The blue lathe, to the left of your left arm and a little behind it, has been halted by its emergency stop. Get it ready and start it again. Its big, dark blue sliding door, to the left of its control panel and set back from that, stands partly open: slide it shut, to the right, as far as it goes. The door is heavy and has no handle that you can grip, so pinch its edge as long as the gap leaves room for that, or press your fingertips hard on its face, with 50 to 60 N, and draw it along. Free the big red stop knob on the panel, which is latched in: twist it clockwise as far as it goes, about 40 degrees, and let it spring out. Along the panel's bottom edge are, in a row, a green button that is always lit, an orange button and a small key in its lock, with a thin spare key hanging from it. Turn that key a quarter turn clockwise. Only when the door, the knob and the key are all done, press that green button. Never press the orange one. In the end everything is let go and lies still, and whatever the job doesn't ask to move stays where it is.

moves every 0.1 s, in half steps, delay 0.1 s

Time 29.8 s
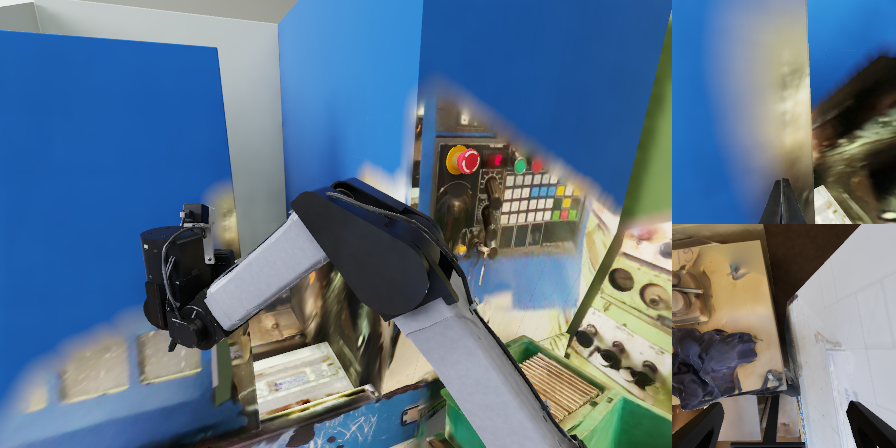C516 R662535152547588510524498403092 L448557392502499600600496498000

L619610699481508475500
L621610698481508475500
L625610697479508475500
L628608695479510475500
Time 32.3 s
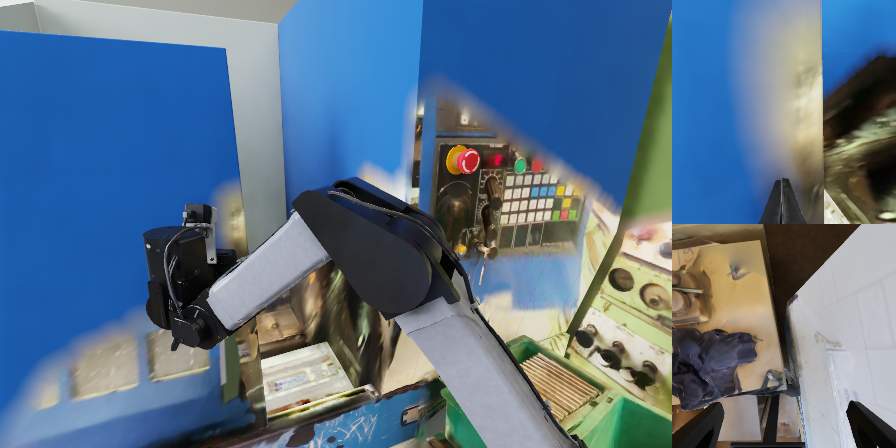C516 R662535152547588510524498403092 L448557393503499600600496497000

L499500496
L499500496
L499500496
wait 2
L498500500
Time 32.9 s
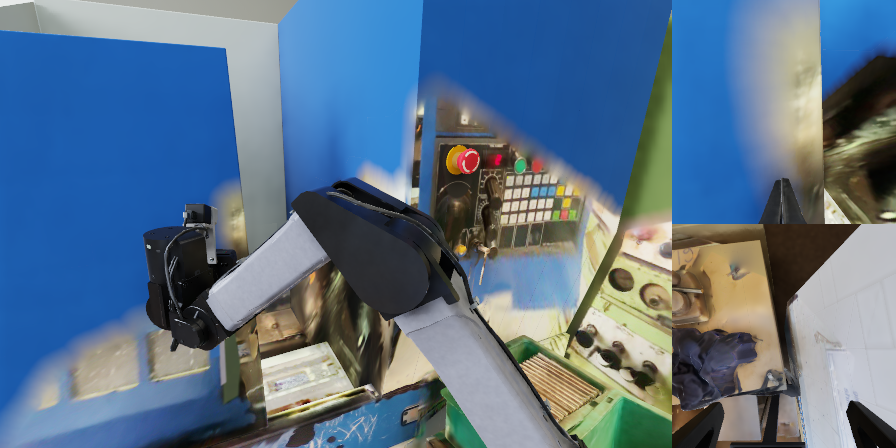C516 R662535152547588510524498403092 L448557393503499600600497497000

L497500503499500504500
L496500507
L494500509
L492502517498496500500
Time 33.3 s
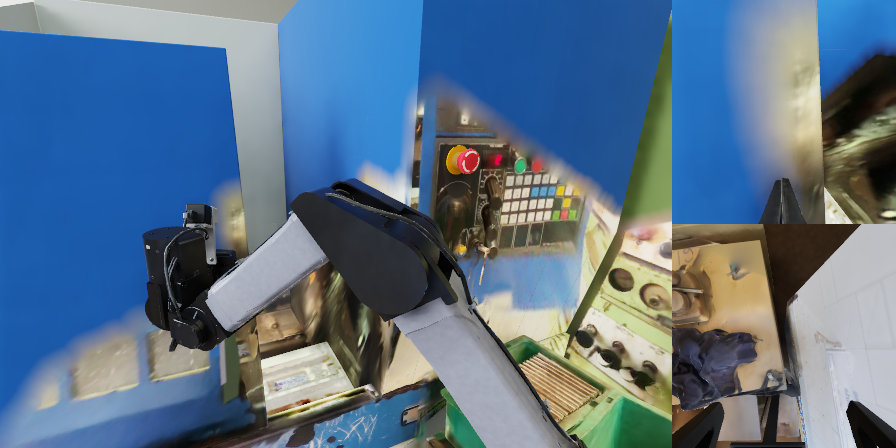C516 R662535152547588510524498403092 L448557393504499600600498496000

L489506522498492498500
L492514545497486495500
L492522570495480493500
L507532602494478490500
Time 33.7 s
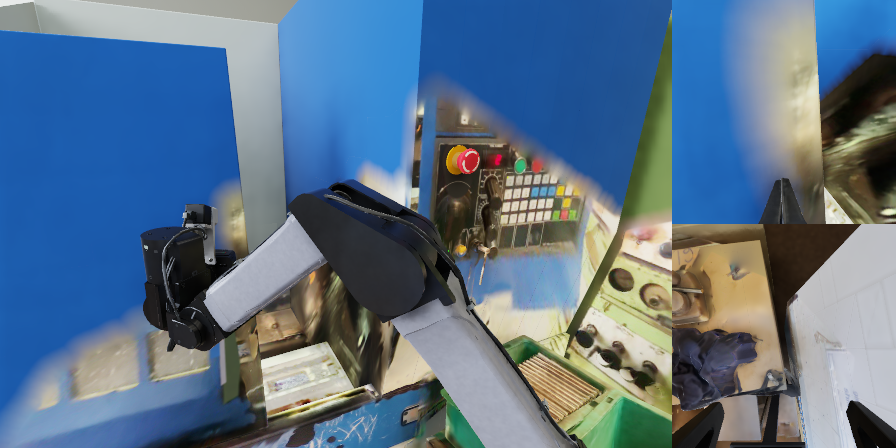C516 R662535152547588510524498403092 L448557393505499600600499495000

L523542632492476488500
L546548656491482488500
L572554679489488485500
L590556689489496485500
L610556700489504485500
L609554697489506485500
L609554697489506483500
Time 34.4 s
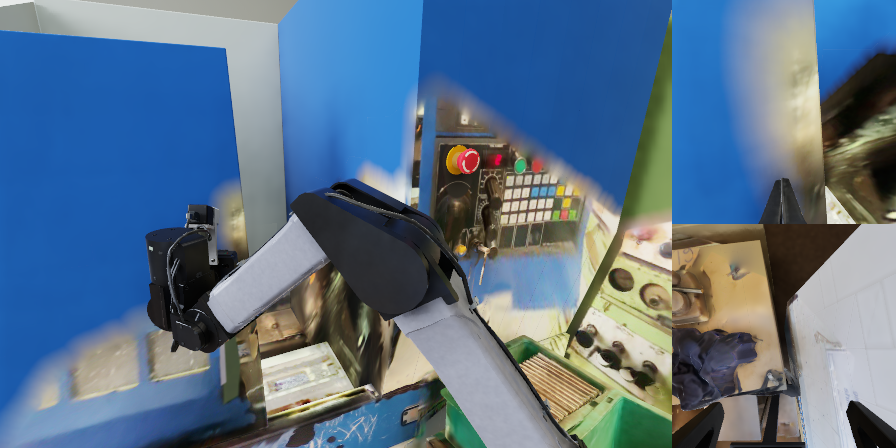C516 R662535152547588510524498403092 L448558393502498600600500498000

L611554698488508483500
L613554696488508483500
L617554697488508483500
L621554698488508483500
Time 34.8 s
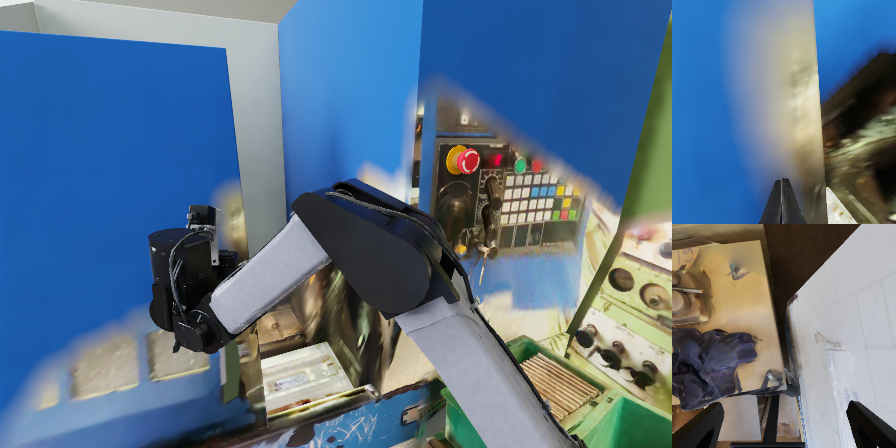C516 R662535152547588510524498403092 L448558393500498600600501500000

L625552697488510483500
L632552696488512483500
L637552698488514483500
L644552697488516483500
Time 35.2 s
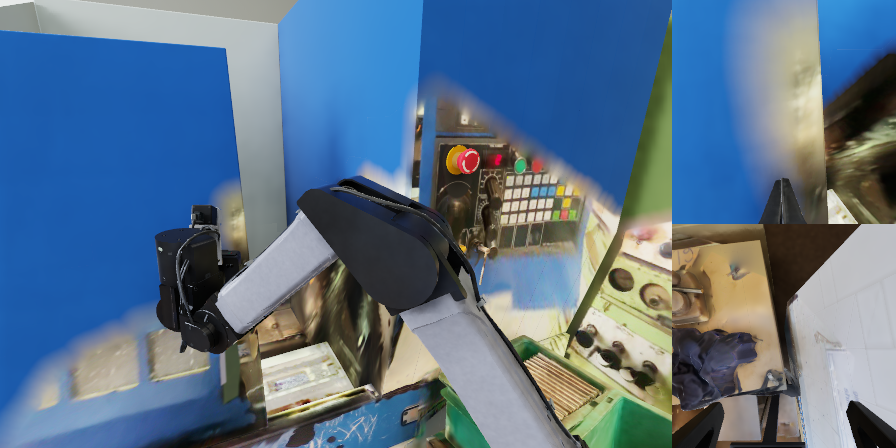C516 R662535152547588510524498403092 L449557393496498600600500504000

L650552696487518485500
L500500500500500500500
L500500500500500500500
L508500528
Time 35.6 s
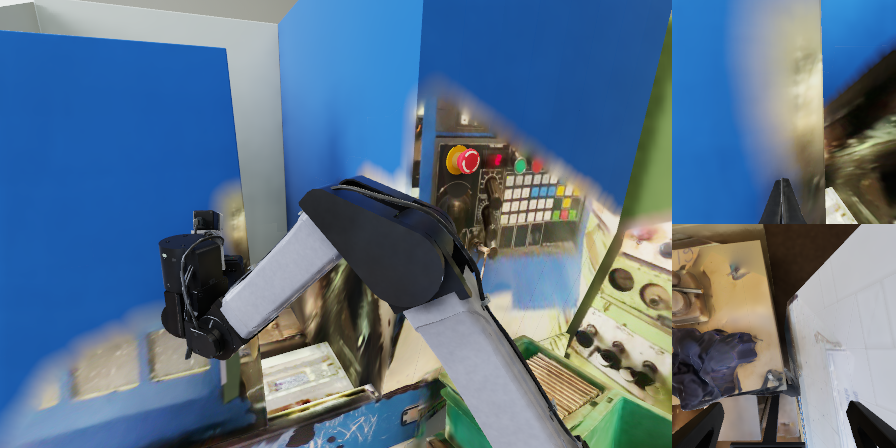C516 R662535152547588510524498403092 L448560390492499600600498508000

L519500541500508500500
L514496528
L509494516
L509494516
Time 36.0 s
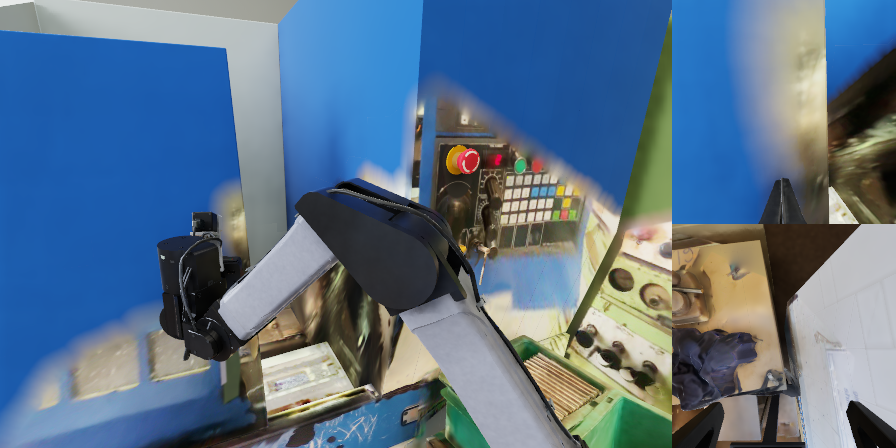C516 R662535152547588510524498403092 L448560392494499600600499506000

L512486521500508500500
L513478524498516498500
L517472526498520498500
L520474529497520495500
L521488525497514495500
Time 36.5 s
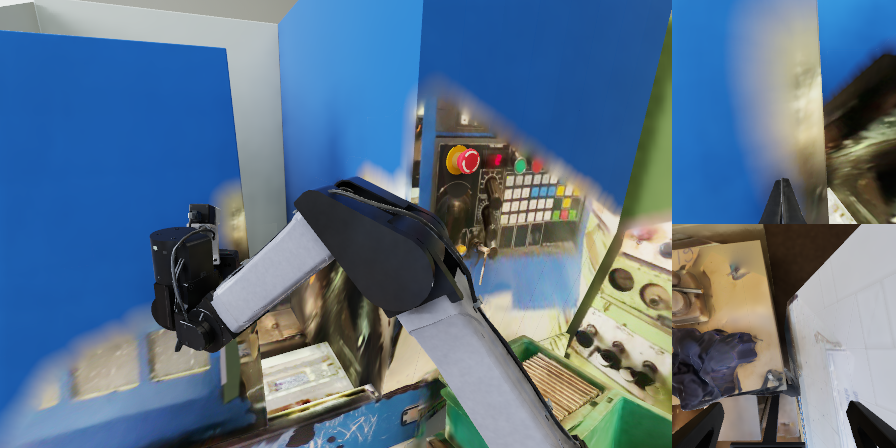C516 R662535152547588510524498403092 L448556393500498600600501500000

L520502521495510493500
L518510519496508491500
L518510519496508491500
L518510519495508493500
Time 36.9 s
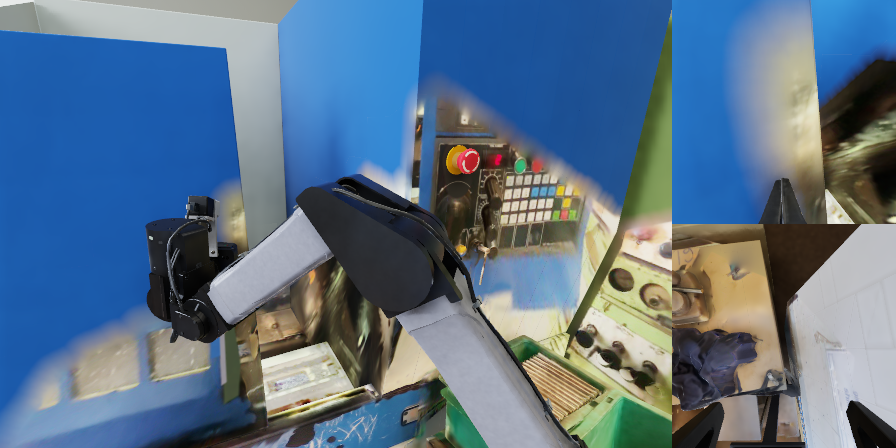C516 R662535152547588510524498403092 L448554393503498600600501497000

L518512519495506493500
L516512518497506493500
L516512518497504493500
L515512516497504493500
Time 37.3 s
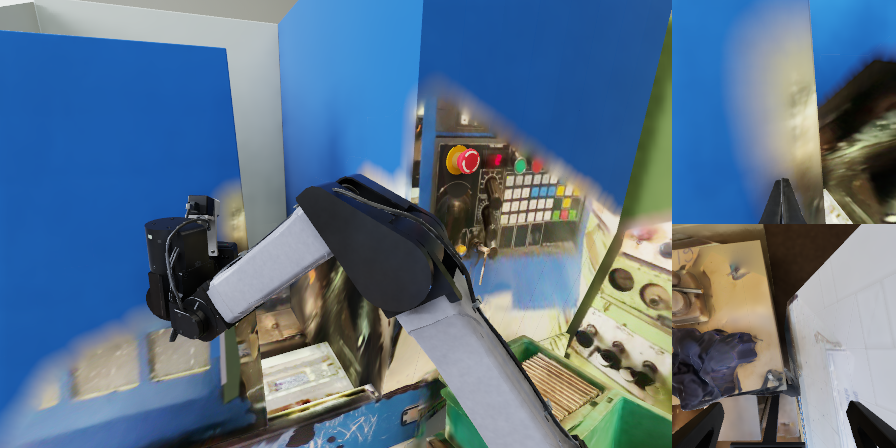C516 R662535152547588510524498403092 L449554394504498600600500496000

L513512515497504493500
L513510515497504493500
L513512515497504493500
L513510515497504493500
L513510515497504493500
L513510515497504495500
L513510515497504495500
L513510515497502495500
L513510515497502495500
L511510515497502495500
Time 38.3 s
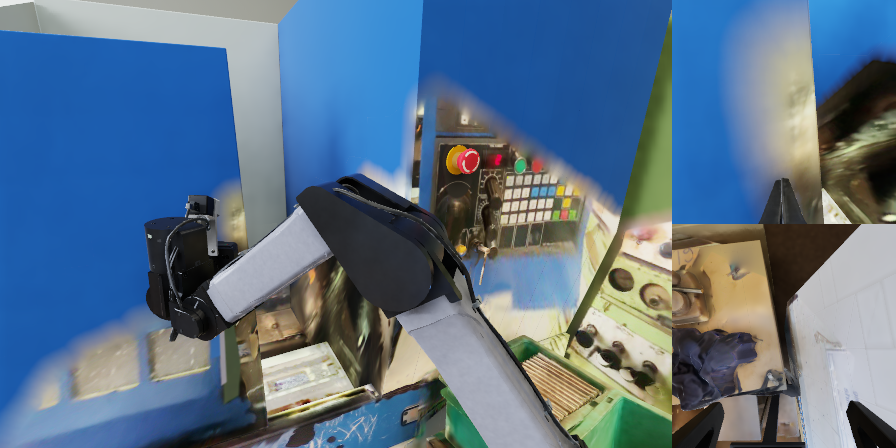C516 R662535152547588510524498403092 L449554394505498600600500495000

L510510519497500493500
L509510525496500491500
L505512532496496491500
L504514538496494491500
L504526563494486488500
L506538590493480486500
L523552624491478484500
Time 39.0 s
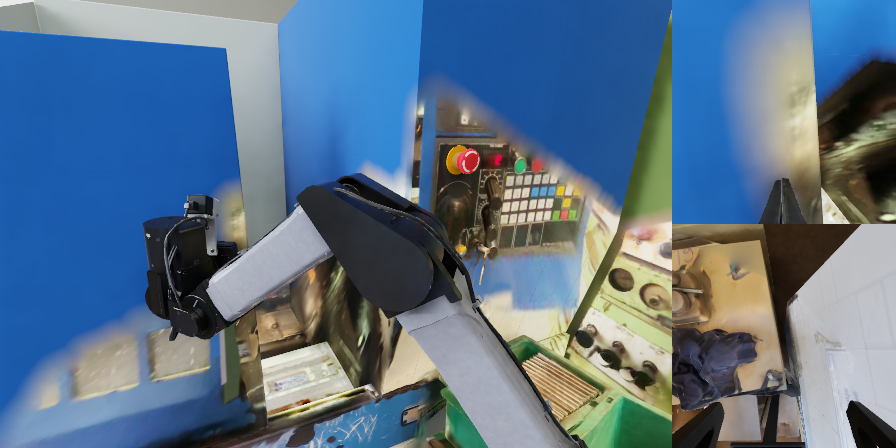C516 R662535152547588510524498403092 L449554394505499600600499495000

L540564659490478481500
L571572684488484479500
L600578710486492478500
L622580721486508480500
L644580732486520480500
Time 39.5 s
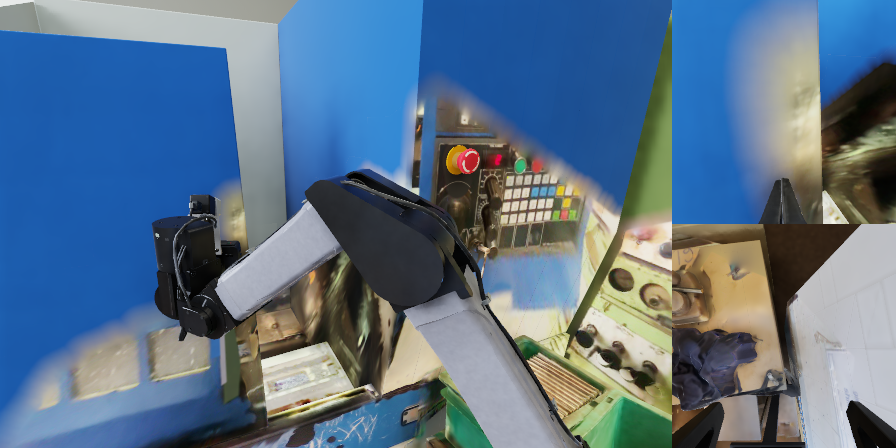C516 R662535152547588510524498403092 L449554394498499600600497502000

L640580731486524482500
L500500500500500500500
L500500500500500500500
L489498457
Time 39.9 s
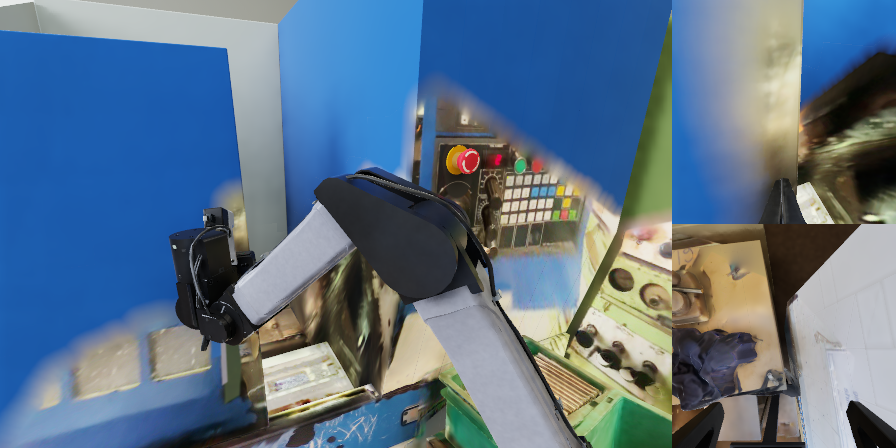C516 R662535152547588510524498403092 L455561395500504600599488500000

L492498463
L488494462
L486490462502494502500
L489484467503496505500
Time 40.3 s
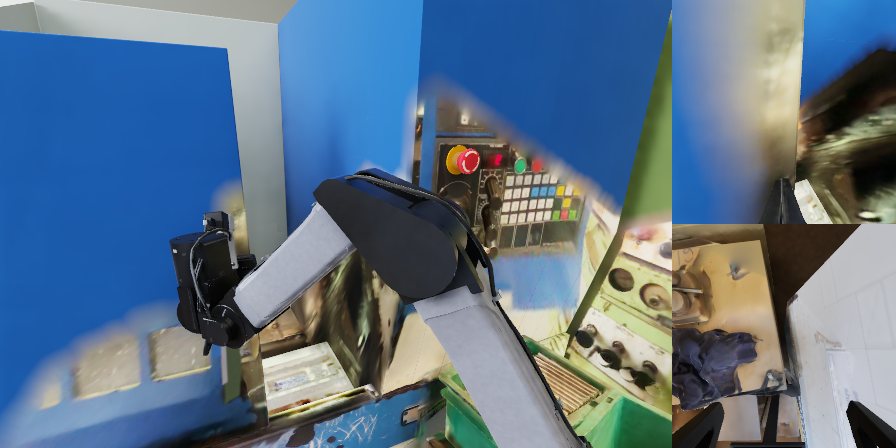C516 R662535152547588510524498403092 L456563394500505600599486501000

L492478473505498507500
L499472487504500509500
L507470497504502509500
L508472502505502507500
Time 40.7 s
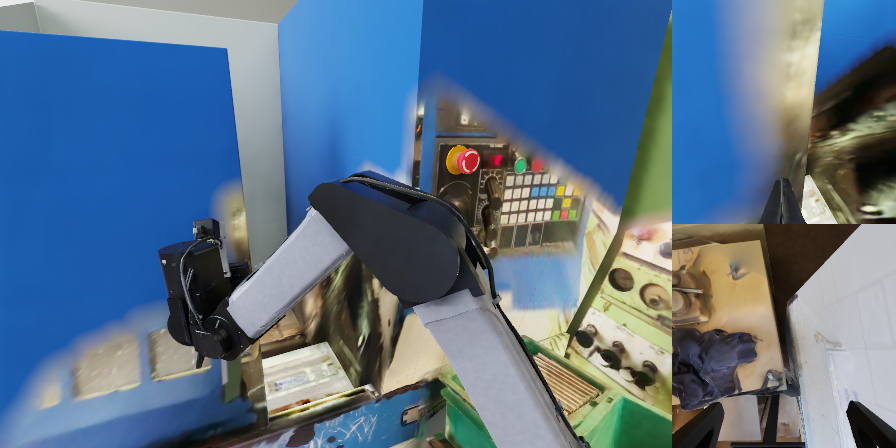C516 R662535152547588510524498403092 L453564390497505600599485503000

L508478502503502507500
L503492503
hold
L500506502
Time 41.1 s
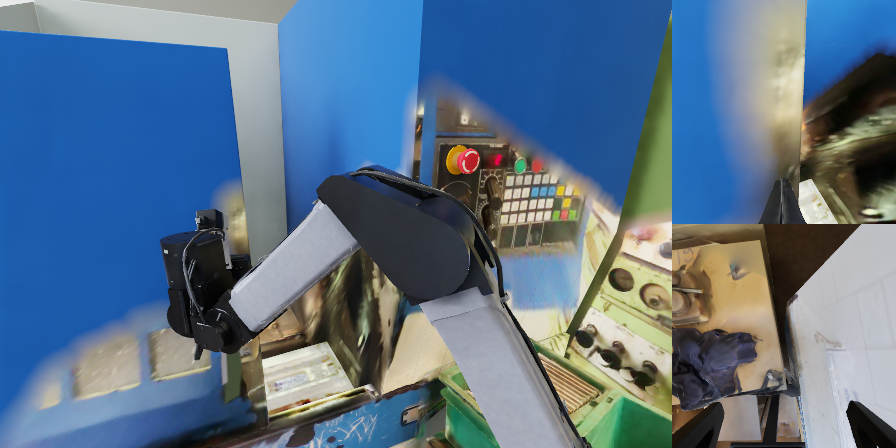C516 R662535152547588510524498403092 L454560390498503600599489502000

L500506502
L494482501502502502500
L488458499503502505500
L479422501504506509500
L472390504507508514500
L472398508506506512500
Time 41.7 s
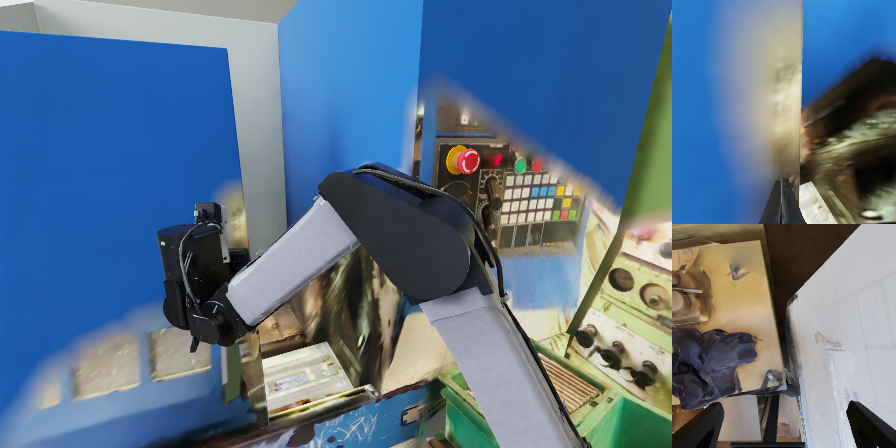C516 R662535152547588510524498403092 L453555391500502600600492500000

L475428509503504507500
L480468516
L481490522497502495500
L479506528497500493500
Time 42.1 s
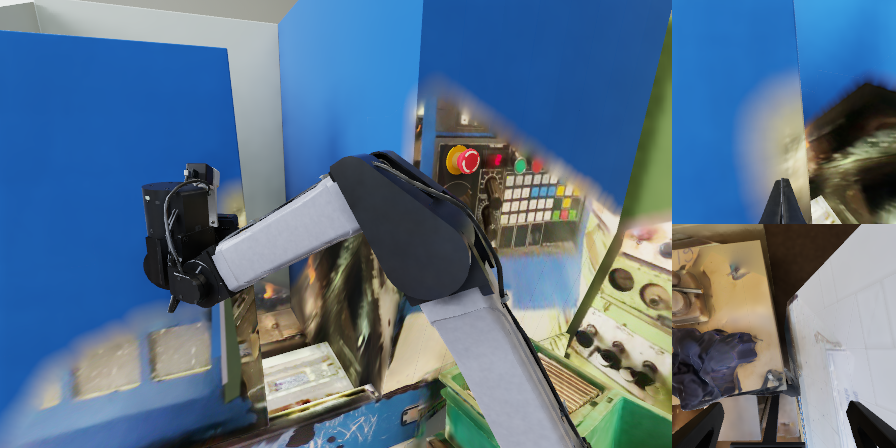C516 R662535152547588510524498403092 L450541392503498600600500497000

L474520531496500491500
L475534527494500488500
L480544524493500486500
L485546521493500486500
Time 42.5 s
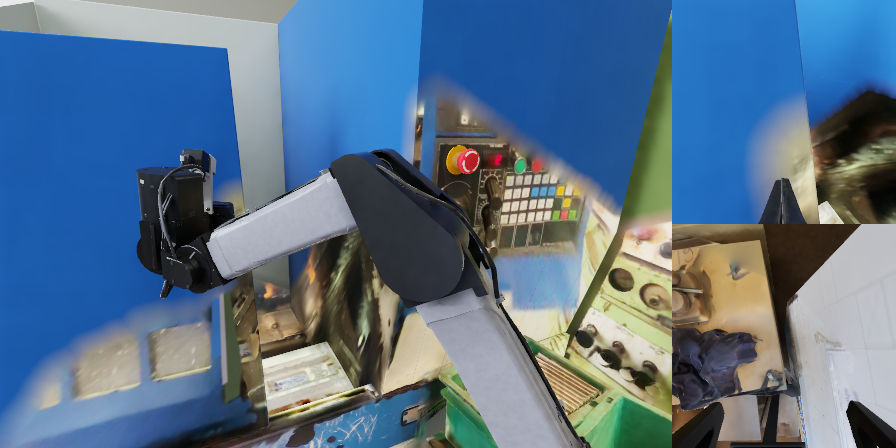C516 R662535152547588510524498403092 L448537393503497600600502497000

L487540520494500488500
L487538520494500490500
L487538520496500491500
L488534516496500491500
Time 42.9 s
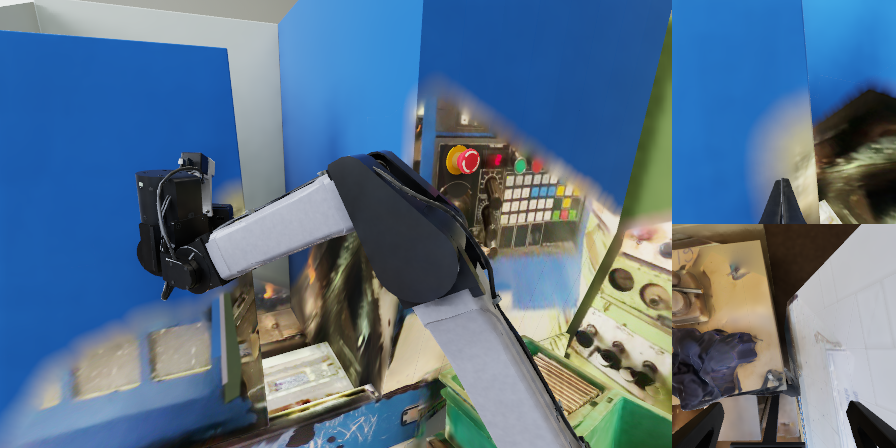C516 R662535152547588510524498403092 L448539394504498600600500496000

L492524508497498493500
L493506503
L496492499
L496490499
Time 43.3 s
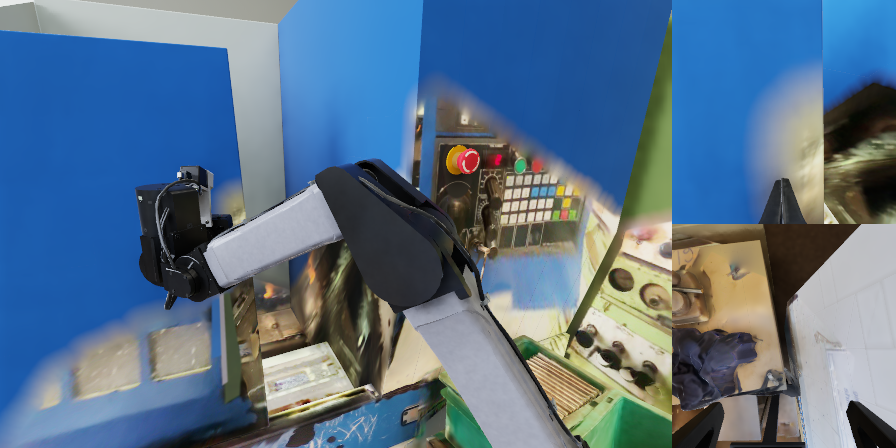C516 R662535152547588510524498403092 L447544396504500600600495496000

L496492499
L498492500
L498494500
L498494500
L498494500
L498494500
L498494500
L500494500
L500496500
L500496500
L500496500
L500496500
L500496500
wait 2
L506514485
L511532470
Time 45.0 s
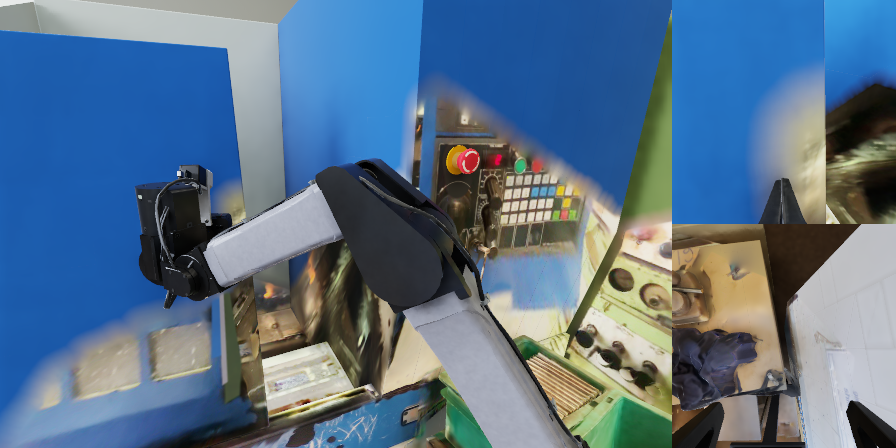C516 R662535152547588510524498403092 L447543396503500600600496497000

L518564455
L527586443
L516558467
L501524494503504507500
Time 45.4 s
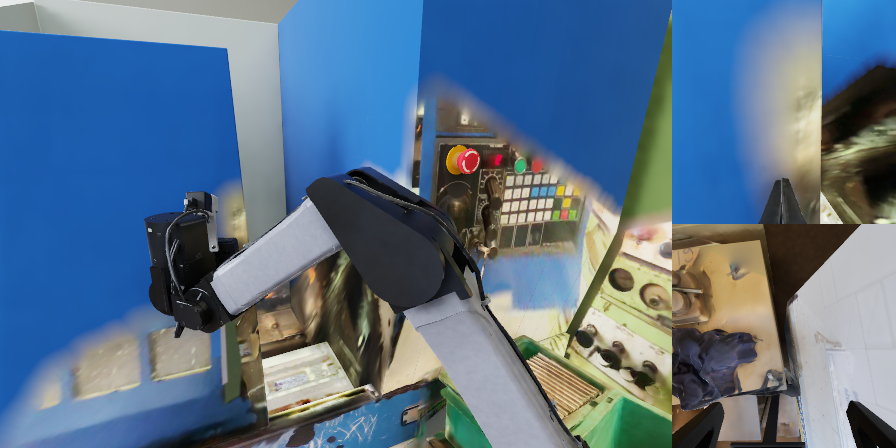C516 R662535152547588510524498403092 L449555393501501600600493499000

L501502506502506509500
L499508504501506504500
L502520500498506500500
L502528498498506498500
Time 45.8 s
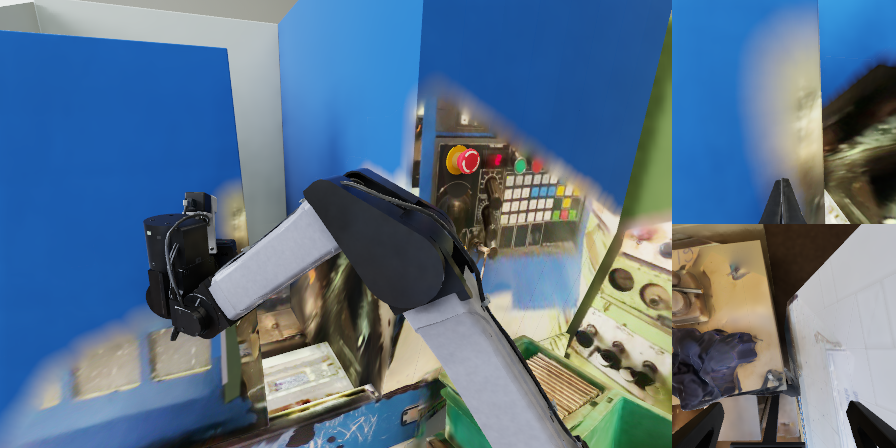C516 R662535152547588510524498403092 L448553392500499600600498500000

L502528498497506497500
L502528498497506497500
L504526499497506495500
L505516497498506498500
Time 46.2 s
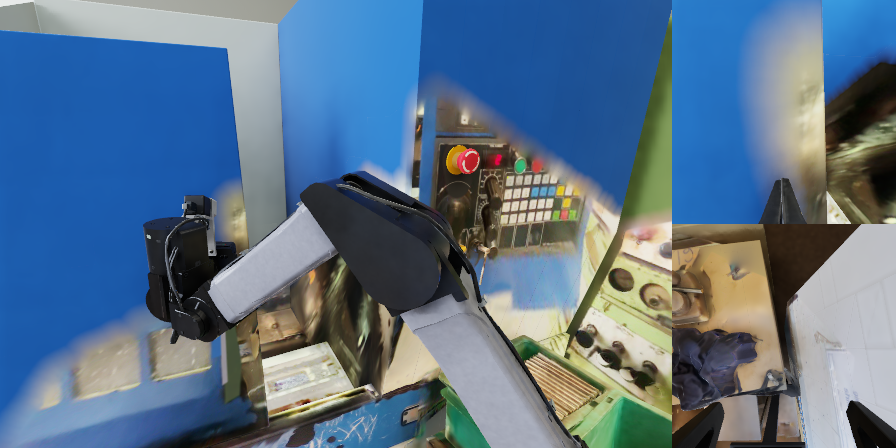C516 R662535152547588510524498403092 L448555392500499600600497500000

L505508497
L505502497
L505500497
hold
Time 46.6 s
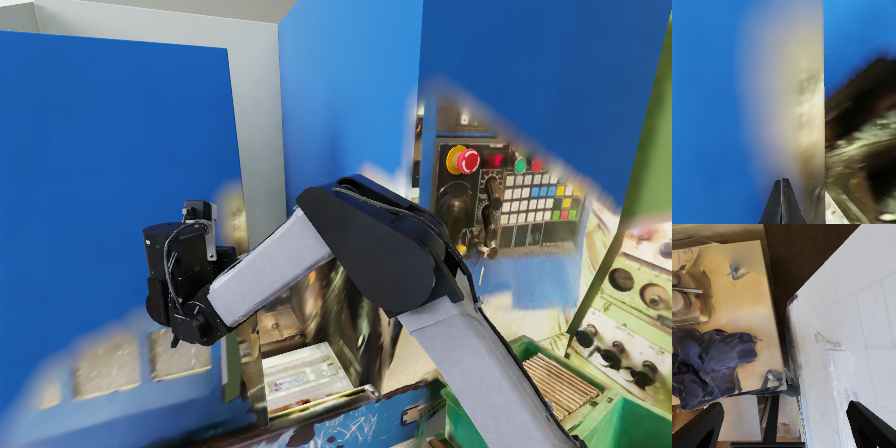C516 R662535152547588510524498403092 L448556392502499600600496498000

hold
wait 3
L497500505
L493500511
L491498512
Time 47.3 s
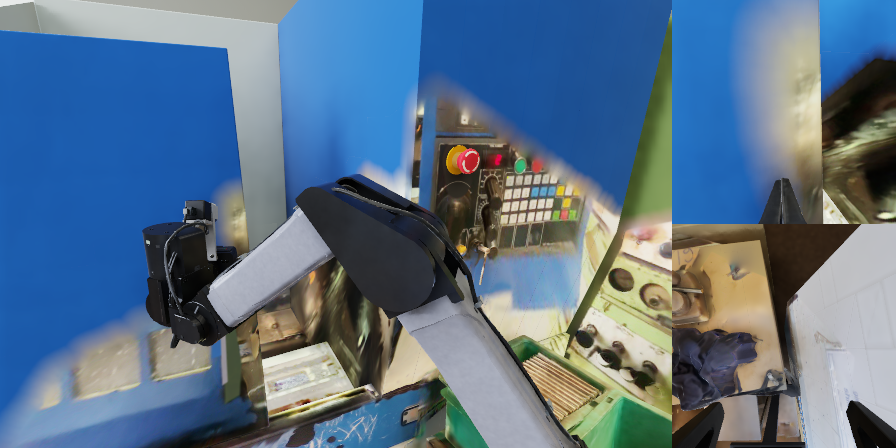C516 R662535152547588510524498403092 L449556392503499600600496497000

L491500514
L491506521498496498500
L492514527497492493500
L496538554493486486500
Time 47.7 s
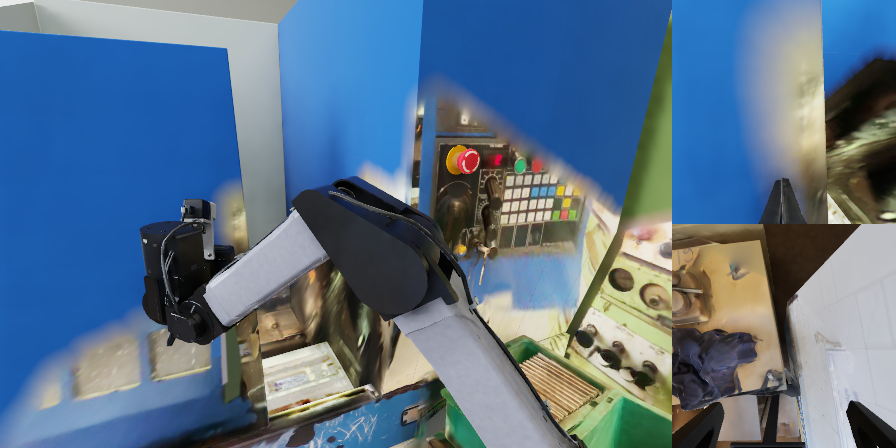C516 R662535152547588510524498403092 L448556393504499600600498496000

L498562582488478481500
L516588617483478474500
L537614652478478468500
L563624672475484466500
L589636693473490465500
L604638700472494463500
L619640708472502463500
L623638709472508463500
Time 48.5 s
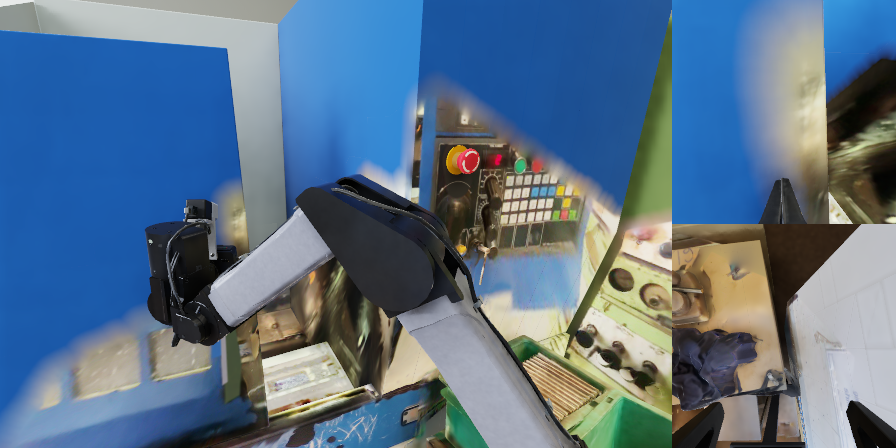C516 R662535152547588510524498403092 L448556393500499600600498500000

L630638710472514463500
L630638710472514463500
L632638711472514463500
L637638710472514463500
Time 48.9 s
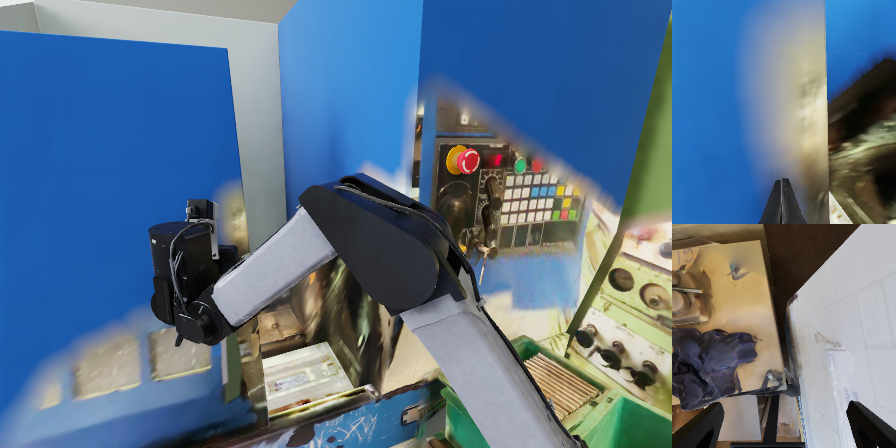C516 R662535152547588510524498403092 L448556393499499600600498501000

L637638710472514463500
L641636709472514463500
L643636707472514463500
L646636706471514465500
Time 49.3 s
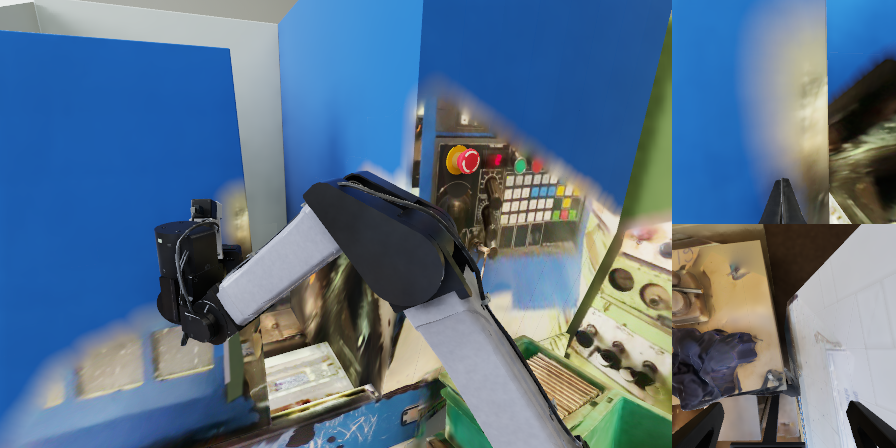C516 R662535152547588510524498403092 L449556393497499600600498503000

L500500500500500500500
L500500500500500500500
L491498504
L491498504
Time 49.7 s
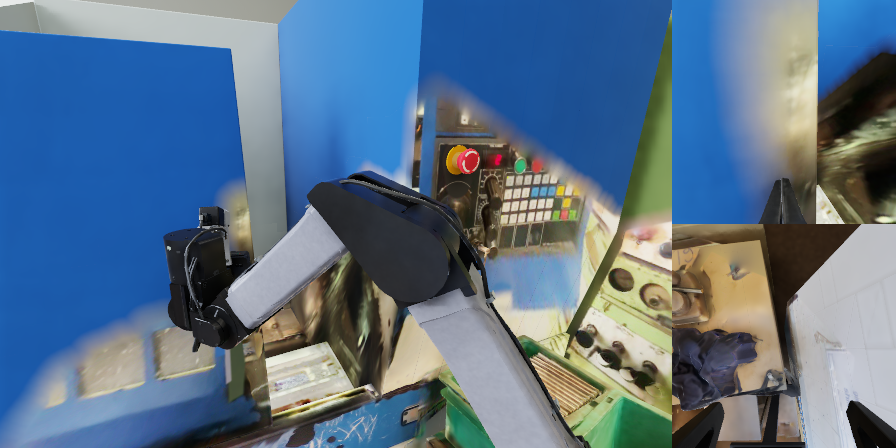C516 R662535152547588510524498403092 L453559394499501600600494501000

L489498502
L493498503
L491498502
L491498502
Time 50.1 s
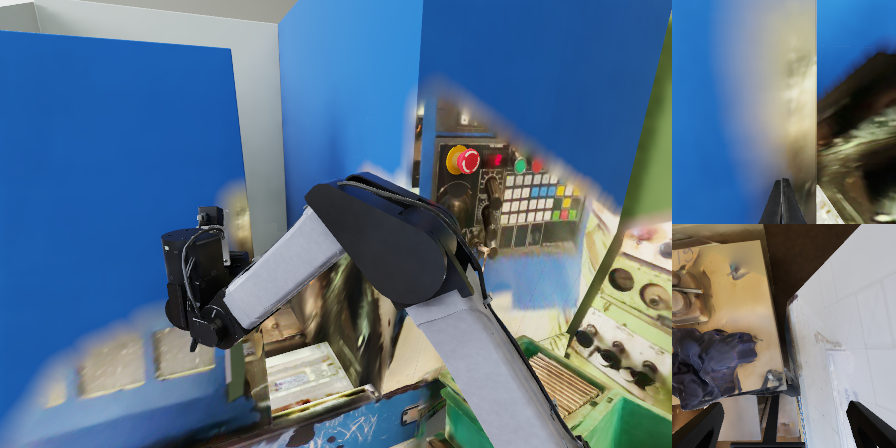C516 R662535152547588510524498403092 L452559394500501600600494500000

L491500502
L494502501
L494504501
L494504501
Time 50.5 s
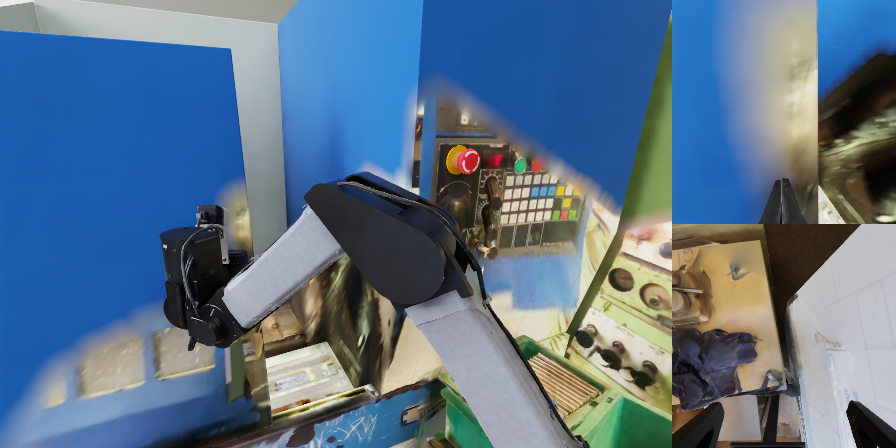C516 R662535152547588510524498403092 L452559394500500600600495500000

L496494481500498500500
L498486463502502502500
L494486480
L492486500502506502500
L500486510502510502500
L506494508500510500500
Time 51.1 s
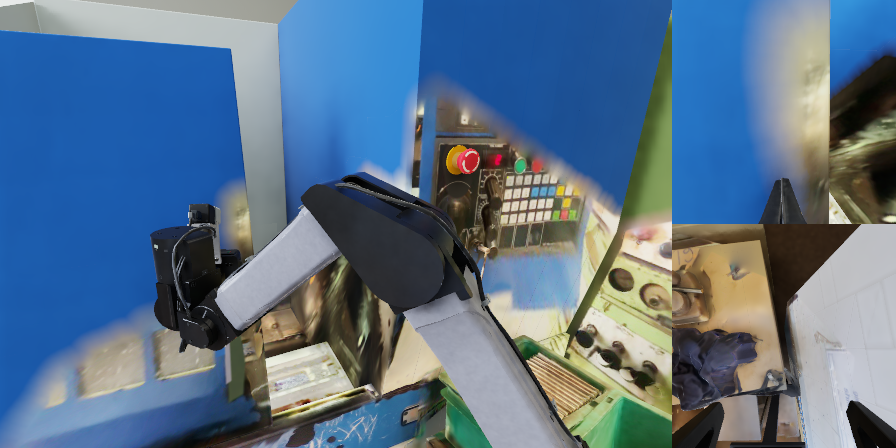C516 R662535152547588510524498403092 L448557392498499600600497502000

L514504501498508498500
L516506500499508496500
L516506500499508496500
L516506500498508498500
L516506500498508498500
L515506499498508498500
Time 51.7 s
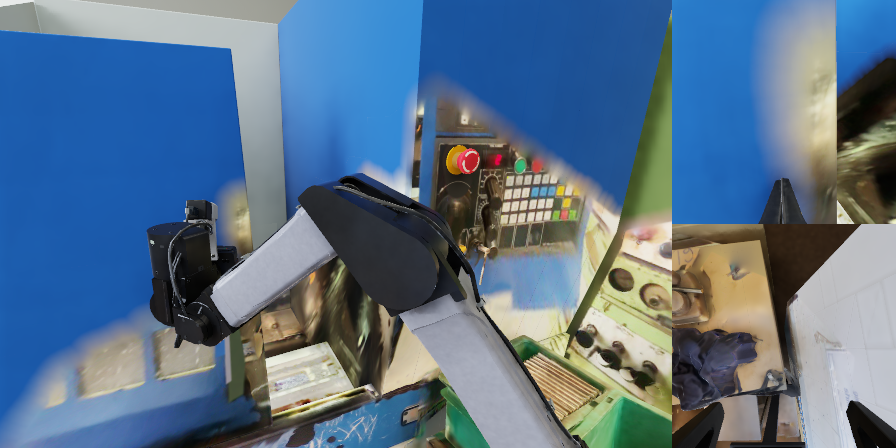C516 R662535152547588510524498403092 L448556393498499600600498502000

L513506499498506498500
L511504498
L506504499
L504504499
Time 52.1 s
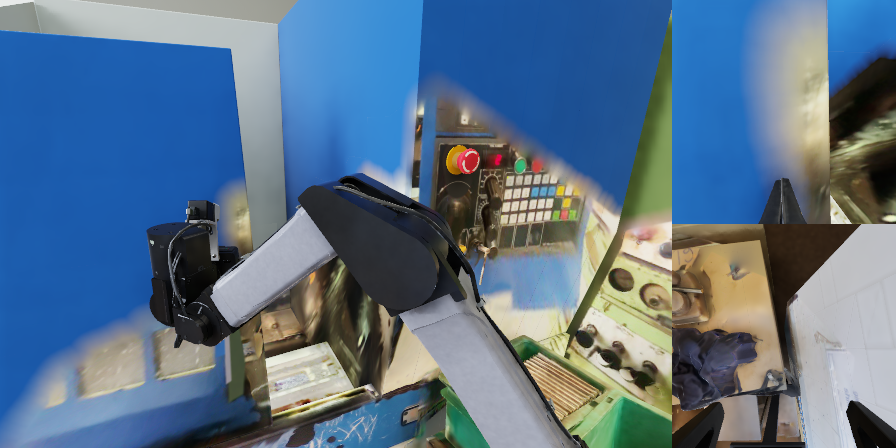C516 R662535152547588510524498403092 L449556393501499600600497499000

hold
hold
hold
hold
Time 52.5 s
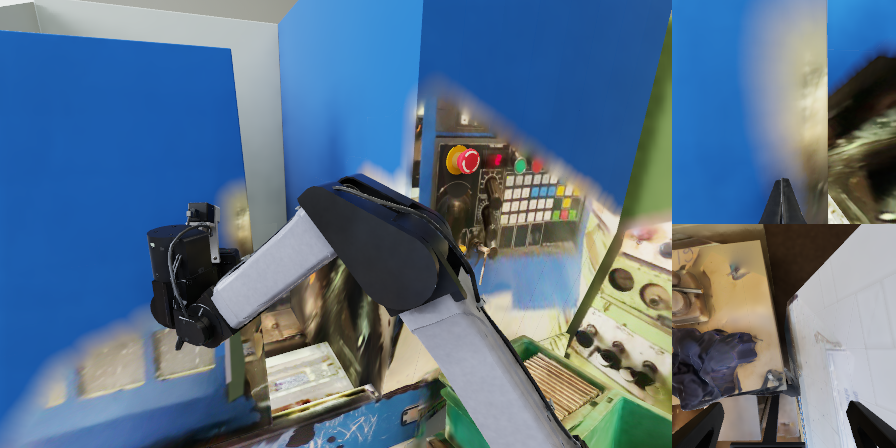C516 R662535152547588510524498403092 L449557392501500600600496499000

L500496500
L500496500
L500496500
L500496500
L500496500
L499496504
L498496508501504504500
L495496511
L494496515
L491502523502500500500
L489510530500496498500
L502544564494492490500
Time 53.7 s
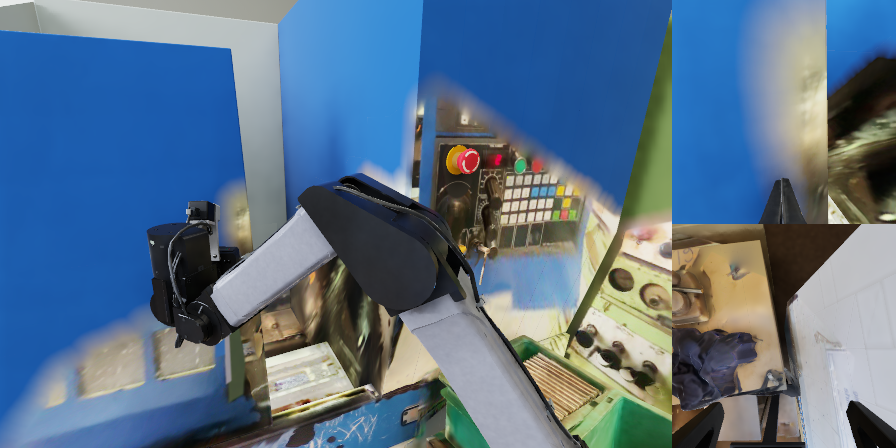C516 R662535152547588510524498403092 L449557393502500600600496498000

L513572597488488481500
L542602633481490475500
L572630670477494468500
L591638685473498467500
L614650702471502465500
L622650704471508465500
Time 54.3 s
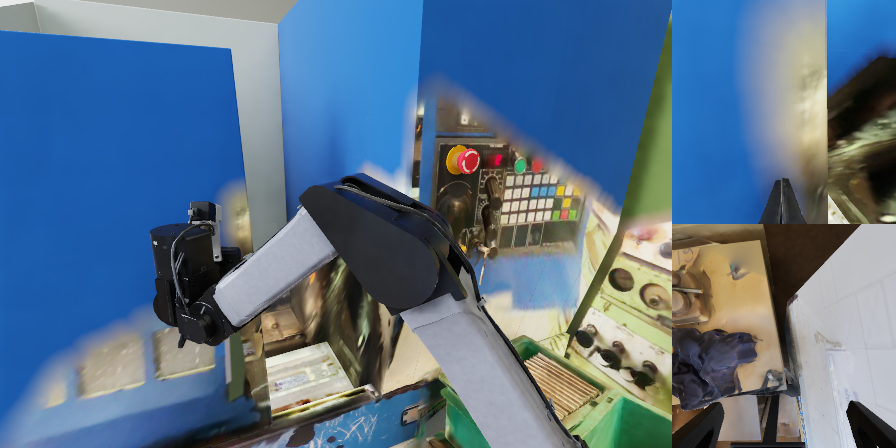C516 R662535152547588510524498403092 L450557393500500600600496500000

L629650708471516465500
L500500500500500500500
L500500500500500500500
L476490478502494502500
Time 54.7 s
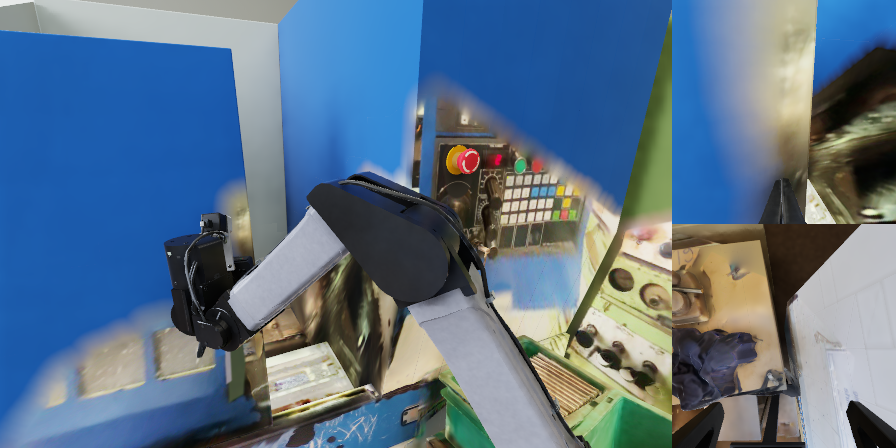C516 R662535152547588510524498403092 L455563394502504600599488498000

L476486480503494505500
L480484487503496505500
L482484490503496505500
L483484492503496507500
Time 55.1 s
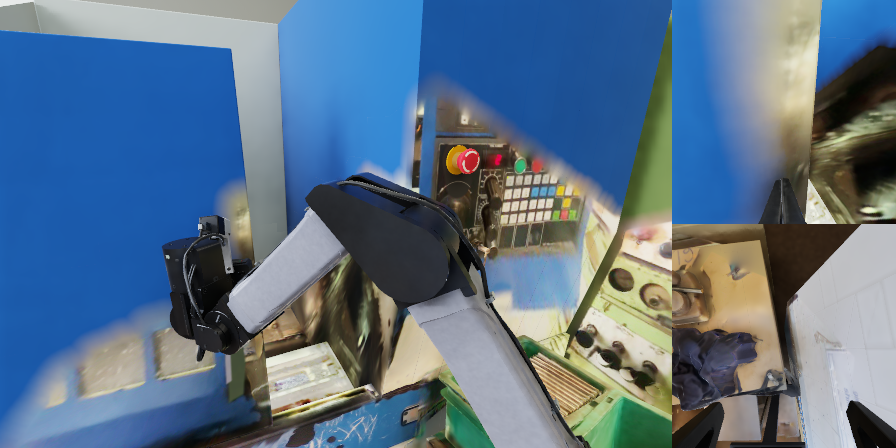C516 R662535152547588510524498403092 L454564393501505600599487499000

L485484493503496507500
L480466479506498512500
L479450466509500516500
L476436470511502523500
L478424481514504528500
